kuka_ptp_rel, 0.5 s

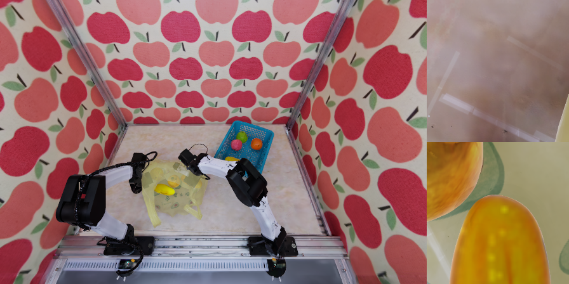R joints 49 123 90 -40 -5 -15, 297 64 35, 11 27 -96, 91 -42 -1, 40. L joints -2 91 44 -33 -5 -31, 276 310 19, 17 8 -98, 49 -87 1, 5. Camera -129 -59 879, 64 1 -77, 0 -100 -1

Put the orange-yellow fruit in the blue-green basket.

R: PTP_REL {A1 -1.67, A2 -6.47, A3 5.78, A4 -11.40, A5 3.68, A6 6.87}
R: GRIP(34.8)
L: GRIP(2.1)
